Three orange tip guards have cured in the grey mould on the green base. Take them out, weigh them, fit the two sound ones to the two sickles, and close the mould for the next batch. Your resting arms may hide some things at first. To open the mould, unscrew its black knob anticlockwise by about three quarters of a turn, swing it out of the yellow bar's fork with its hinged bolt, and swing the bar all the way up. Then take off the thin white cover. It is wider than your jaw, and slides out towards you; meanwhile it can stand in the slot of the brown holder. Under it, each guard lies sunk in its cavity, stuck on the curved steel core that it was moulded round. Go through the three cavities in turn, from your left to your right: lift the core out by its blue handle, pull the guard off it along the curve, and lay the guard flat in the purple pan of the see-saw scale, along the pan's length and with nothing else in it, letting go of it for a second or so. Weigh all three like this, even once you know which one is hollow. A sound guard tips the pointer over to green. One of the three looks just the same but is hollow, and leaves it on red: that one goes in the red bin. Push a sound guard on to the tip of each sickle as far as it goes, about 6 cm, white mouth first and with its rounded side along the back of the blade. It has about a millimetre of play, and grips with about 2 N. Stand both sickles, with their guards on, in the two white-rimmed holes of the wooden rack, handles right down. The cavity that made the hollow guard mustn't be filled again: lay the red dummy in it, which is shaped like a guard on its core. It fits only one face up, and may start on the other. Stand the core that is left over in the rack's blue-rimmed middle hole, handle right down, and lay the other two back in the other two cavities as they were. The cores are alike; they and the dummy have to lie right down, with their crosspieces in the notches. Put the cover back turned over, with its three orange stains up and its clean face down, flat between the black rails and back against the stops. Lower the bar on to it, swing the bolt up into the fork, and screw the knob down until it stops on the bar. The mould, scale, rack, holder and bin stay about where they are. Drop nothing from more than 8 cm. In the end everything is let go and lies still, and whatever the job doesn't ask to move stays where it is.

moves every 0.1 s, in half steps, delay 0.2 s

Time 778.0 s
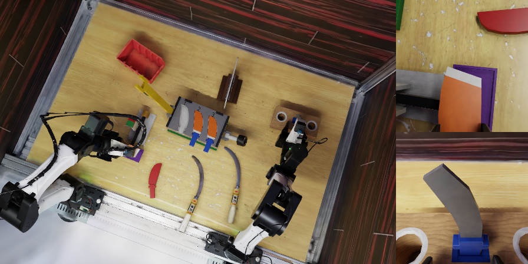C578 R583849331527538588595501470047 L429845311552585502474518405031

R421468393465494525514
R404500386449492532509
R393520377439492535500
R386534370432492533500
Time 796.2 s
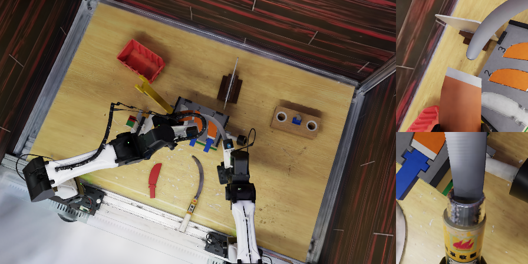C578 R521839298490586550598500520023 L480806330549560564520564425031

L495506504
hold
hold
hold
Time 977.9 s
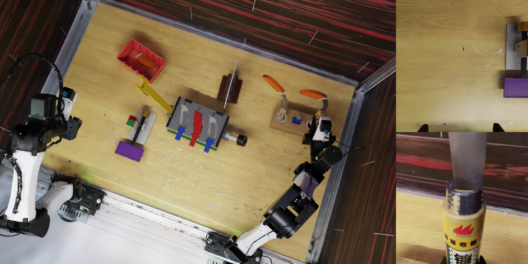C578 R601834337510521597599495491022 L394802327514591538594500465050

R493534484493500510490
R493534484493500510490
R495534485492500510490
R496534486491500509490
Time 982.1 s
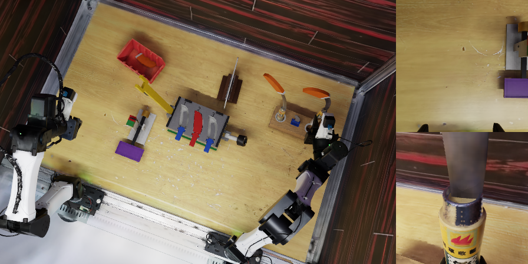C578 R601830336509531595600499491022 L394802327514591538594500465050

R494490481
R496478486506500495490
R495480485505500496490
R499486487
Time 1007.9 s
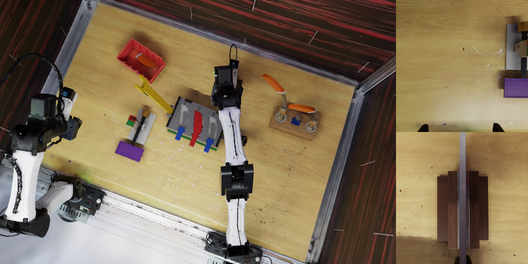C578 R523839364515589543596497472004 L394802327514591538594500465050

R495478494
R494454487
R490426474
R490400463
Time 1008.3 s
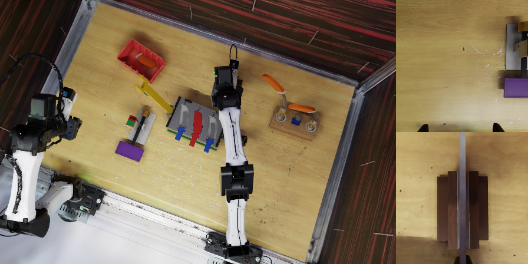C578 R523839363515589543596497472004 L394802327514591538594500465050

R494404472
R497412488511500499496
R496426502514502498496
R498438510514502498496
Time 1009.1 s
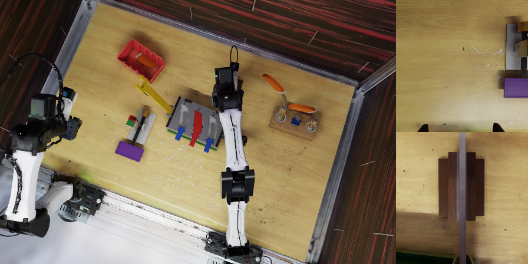C578 R522832357513592538596498473004 L394802327514591538594500465050

R500480504506502499496
R500492504
hold
hold
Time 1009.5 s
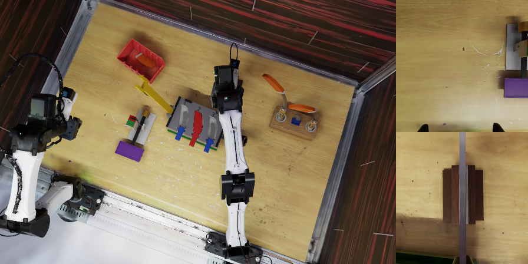C578 R521826358514590542596498473004 L394802327514591538594500465050

hold
R517470490511474491496 L548506495498506501500
R534440478520448480496 L595510492496512502500
R536426464524428467496 L634514490496518500460
R532416470535418460496 L634514494497508499460
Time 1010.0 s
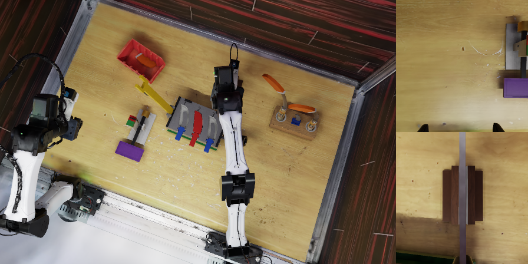C578 R522826357513589544597497477004 L398802326515592537592501461050

R518446463532416450496 L630508500500502500468
R501482458526414442496 L631502504504500498489
R499512450522418433496 L635500507505502498500
R505520443520422429496 L637504506505502496500
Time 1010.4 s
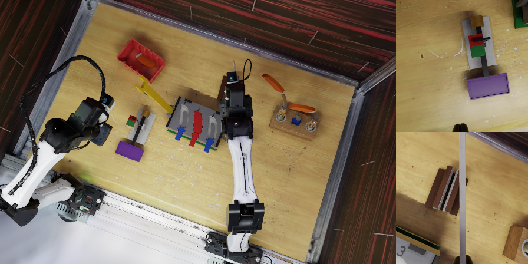C578 R527813346513580559597478509004 L422806322518594530585501447000

R521516431521424426496 L638504503505504496500
R534506425524426423496 L641504501505506496500
R546496418527430424496 L642504499506510495500
R558494414528432426496 L642504499506512495500
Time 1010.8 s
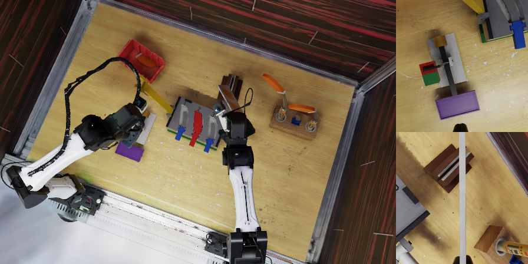C578 R528818329513573567576449541004 L444808321520594528580501440000

R545492407528432430496 L642506497505512498500
R526492402527430435496 L643506496505514498500
R464492417531432448496 L596506498504508498500
R412494432533436461496 L543504498
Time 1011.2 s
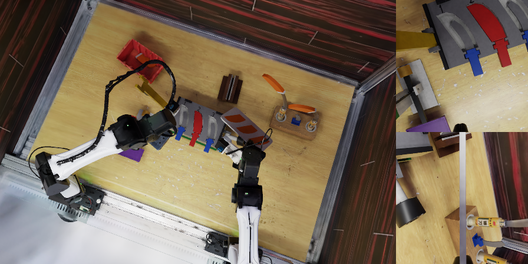C578 R539818309517560578540424551004 L468810320523593527574501433000

R367500464531446477496
R347506482528456489496 L496494502
R352510497525474497496 L495494504
R368510505524492504496 L495494504
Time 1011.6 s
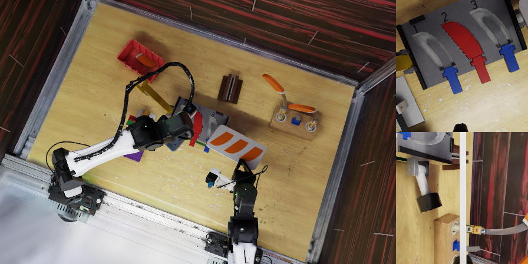C578 R526816295502544590510411544004 L478811319525593526571501430000

R382504510525506511496 L497494503
R387496518529514515496 L496496502
R414504524528520518496
R441512525526520519496
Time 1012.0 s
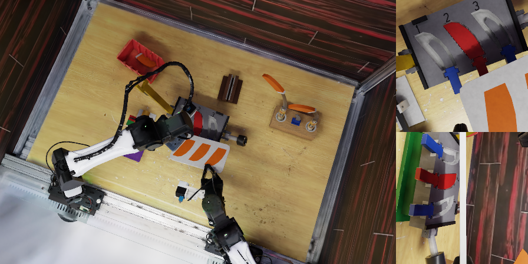C578 R499819292486537592500407537004 L477811319525593527572501431000

R478522523522520519496
R496526526519516518496
R502538523514512516496
R500550520510506513496
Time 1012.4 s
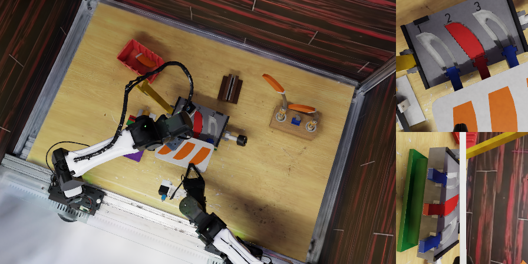C578 R488825294489531594503405531004 L477810319524593528572502431000

R500532515509504511496
R499510512509502511496
R501490511510502513496
R502492508509502511496
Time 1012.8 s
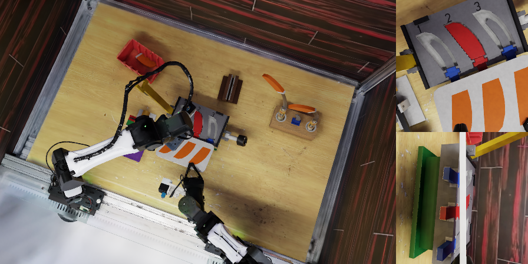C578 R488833296491530595504405530004 L477810319524593528572502431000

R503500507505502506496
R504506505
R503510503
R503510501
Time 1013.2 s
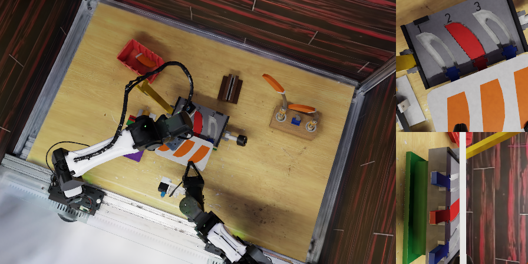C578 R488830297491525596509404526004 L477810319524593528572502431000

R500504500
hold
hold
hold
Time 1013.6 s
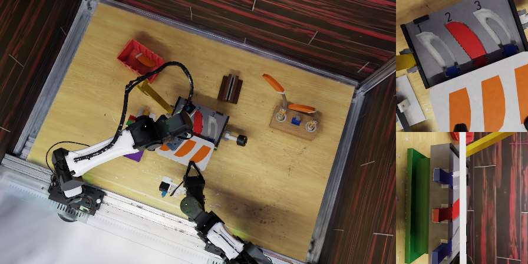C578 R488832297491525596509404526004 L477811319524593528572502431000

hold
hold
R498516505496500495496
R499530512492502493496
R500534515494502492496
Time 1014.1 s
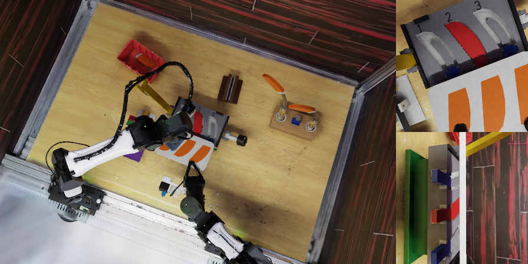C578 R488831297491525597510404525004 L477811319524593528572502431000

R501524517
R506510532
R513508543
R516504550498498495496
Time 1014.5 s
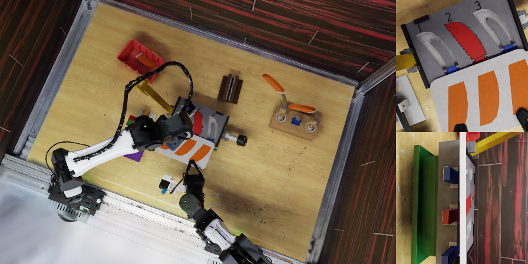C578 R489836299493527596509404527004 L477811319524593528572502431000

R512504545497496493496
R504504538497494493496
R498504525497492493496
R497504521497494493496
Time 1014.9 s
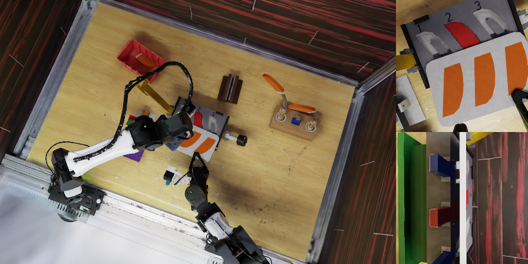C578 R493836306495527596511404527004 L477811319524593528572502431000

R496504520496494491496
R497504523498494492496
R499504522498496492496
R501504522498496492496
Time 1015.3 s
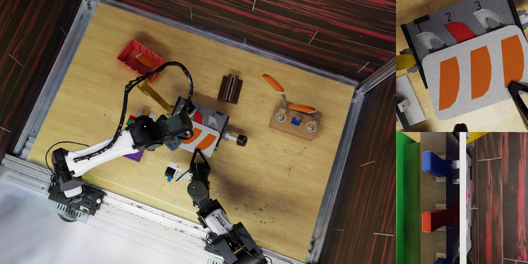C578 R493836309494527596511404527004 L477811319524593528572502431000

R501504522497496493496
R499504518497496493496
R497504512497496493496
R494504507497496493496
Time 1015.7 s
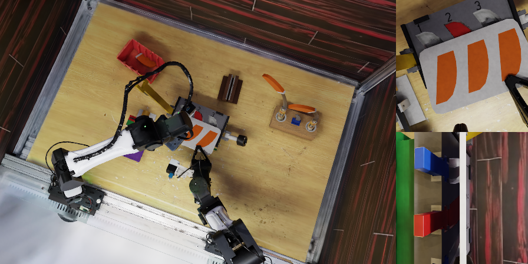C578 R495836312494526596511404527004 L477811319524593528572502431000

R494504507497496493496
R494504507497496493496
R494504505497496493496
R495504504497498493496
R496506502498498495496
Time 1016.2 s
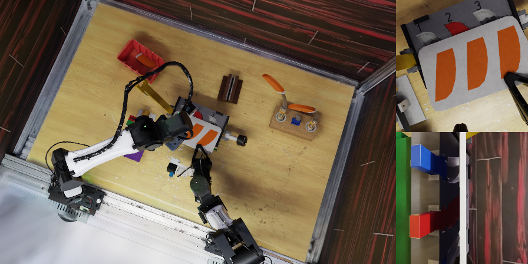C578 R495836313494526596510404527004 L477811319524593528572502431000

R497506499
R499506498
R501506497
R501506497
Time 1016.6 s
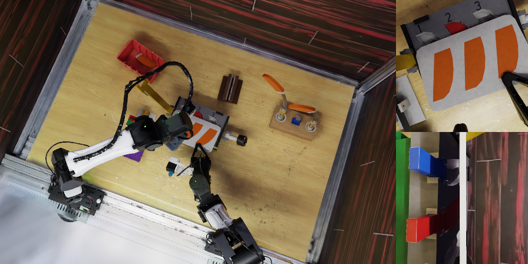C578 R494836313493527596508404527004 L477810319524593528572502431000

R501508497
R501506497
R501506497
R501506497
R501506497
R501506497
R501506497
R499506498
R499506498
R501506497
R501506497
R501506497
R499506498
R501506497
R500514496497500499514
R499522494497500499505
R501530493497500499509
R501520493
R501504497509502505511
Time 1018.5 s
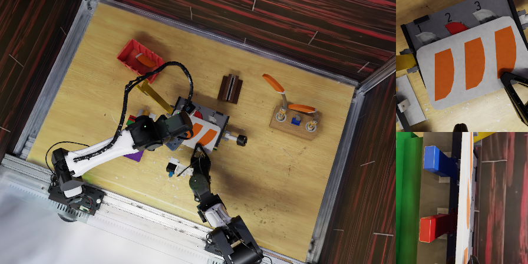C578 R494840313493531595505405531011 L477810319524593528572502431000

R500496500514504507508
R501492502514504507515
R503494501511504506511
R501480484510504507506
